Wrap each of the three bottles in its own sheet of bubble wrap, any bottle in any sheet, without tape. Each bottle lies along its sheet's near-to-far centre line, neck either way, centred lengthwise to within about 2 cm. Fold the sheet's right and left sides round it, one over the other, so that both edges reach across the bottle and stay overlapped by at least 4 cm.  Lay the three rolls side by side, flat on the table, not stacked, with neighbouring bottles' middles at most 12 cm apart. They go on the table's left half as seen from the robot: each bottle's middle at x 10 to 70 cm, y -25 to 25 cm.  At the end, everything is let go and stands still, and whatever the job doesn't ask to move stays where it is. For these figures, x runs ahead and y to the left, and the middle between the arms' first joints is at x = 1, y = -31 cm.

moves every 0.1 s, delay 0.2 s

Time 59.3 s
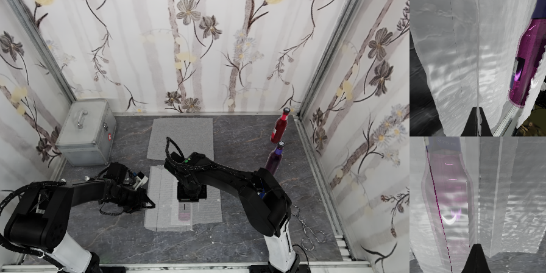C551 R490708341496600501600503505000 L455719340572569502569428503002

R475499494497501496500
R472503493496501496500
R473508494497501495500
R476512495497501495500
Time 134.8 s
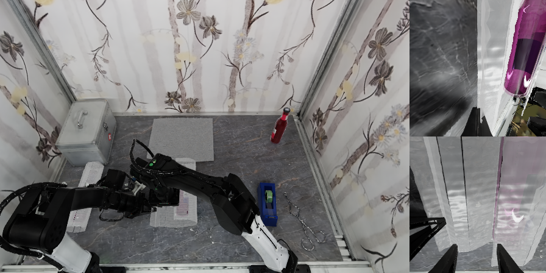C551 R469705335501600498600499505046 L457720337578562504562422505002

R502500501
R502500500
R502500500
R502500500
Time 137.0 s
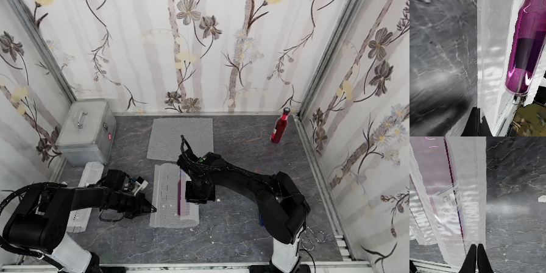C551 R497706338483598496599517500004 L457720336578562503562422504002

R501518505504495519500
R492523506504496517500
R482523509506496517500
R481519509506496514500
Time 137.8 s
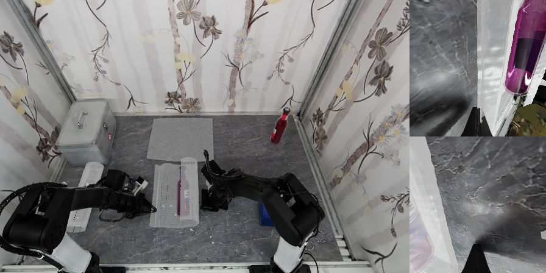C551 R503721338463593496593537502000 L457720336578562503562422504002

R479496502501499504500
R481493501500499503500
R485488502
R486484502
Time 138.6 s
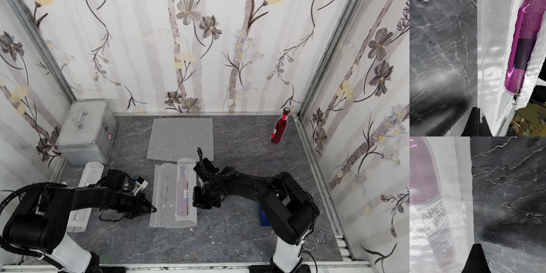C551 R495717339460592497592540504000 L457720336578562503562422504002

R486478497500501479500
R485480495499502474500
R478488494499502474500
R476494493499503474500
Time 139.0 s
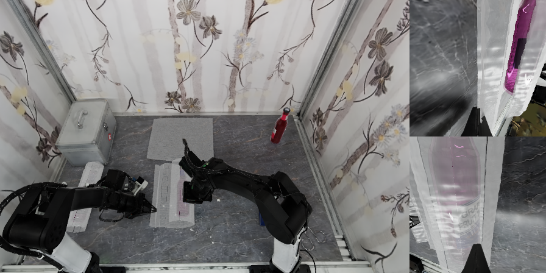C551 R488708340471596499595529507000 L457720336578562503562422504002

R487500492498503479500
R486506493498504483500
R483508494499504486500
R483506497500503490500
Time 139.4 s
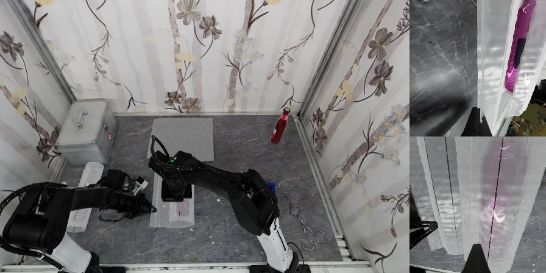C551 R476705339490599499599510508000 L457720336578562503562422504002

R488515496500502493500
R499521495499502495500
R504527498500502496500
R505532499500501497500
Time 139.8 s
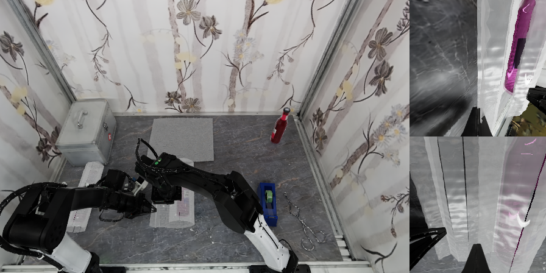C551 R470708338497600499600503507000 L457720336578562503562422504002

R506527501
R505518502
R504509504
R503504503
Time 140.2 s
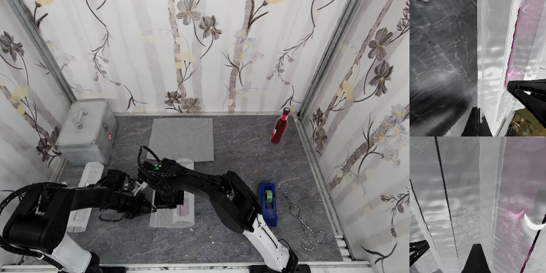C551 R472715337501600497600500506000 L457720336578562503562422504002

R499494503
R496486504
R492473504502500500520
R489462504502500500520
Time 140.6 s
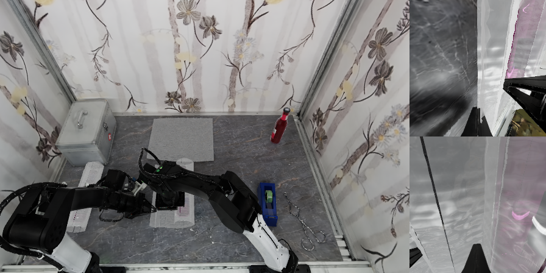C551 R472717337501600497600499506000 L457720336578562503562422504002

R491467502501501499540
R496479497500501497527
R502495493498500494514
R504503493498500494500
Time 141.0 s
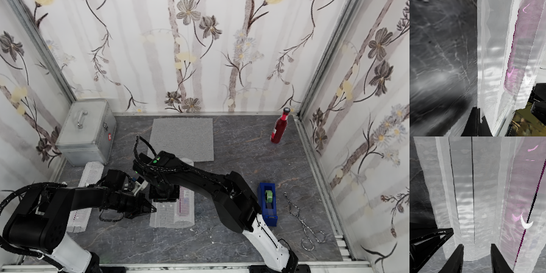C551 R467705340495600501600505505039 L457720336578562503562422504002

R504505495498500495500
R503503497499500497500
R501502498
R500502499
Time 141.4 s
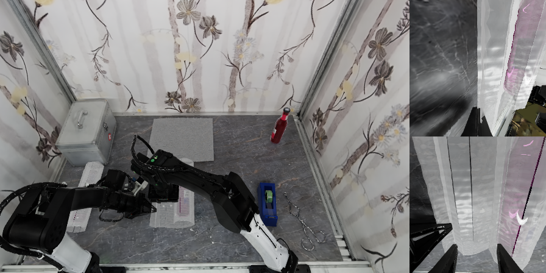C551 R468705339499600499600502505046 L457720336578562503562422504002

hold
hold
hold
hold
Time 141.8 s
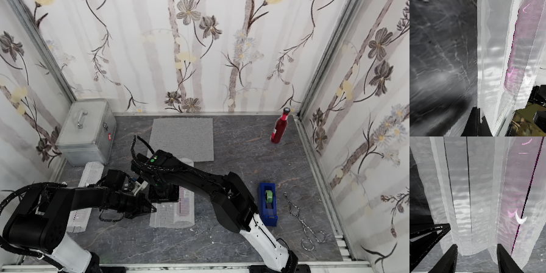C551 R468705338500600498600500505046 L457720336578562503562422504002

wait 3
R509488498
R519477495
R526469493
R537464494501500501514 L501497500500500505498
R542463498502500502514 L502494500500500511498
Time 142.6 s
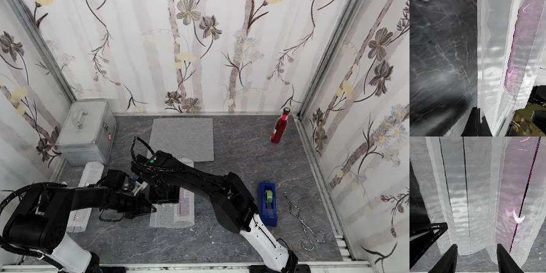C551 R470705337502600498600498505046 L457720336578562503562422504002

R548468501502500502508 L502492502500500515498
R549476507503500502511 L503492502500500518498
R549483508504499502510 L501495501499500519498
R547487510505498502505 L499495501499499520498
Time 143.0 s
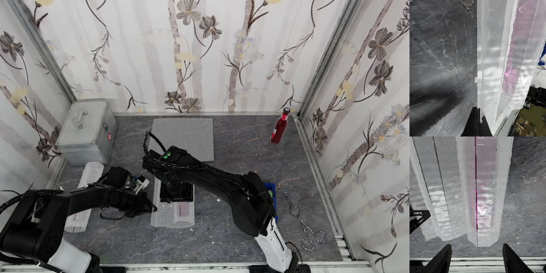C551 R482696335502600498600498504062 L458717336574568503568426504002

R532489509505497503500 L497498501499499516498
R529490515508497504500 L498497501499498516498
R530493520512497504500 L501495501499498517498
R538495523514497503500 L504490502500499519498
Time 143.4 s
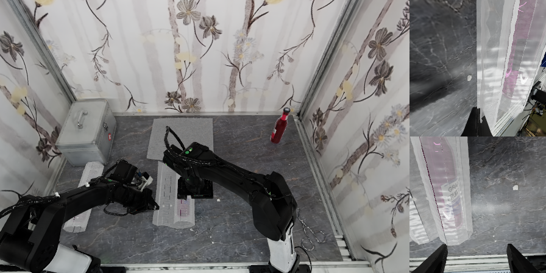C551 R496693337503600499600497503070 L460714336563578502578437504002

R528492520512498503500 L501492502500498515498
R526492525515498503505 L501493501500498516498
R526494528517497503505 L502493501499498517498
R534497530519497503500 L507488503500498519498
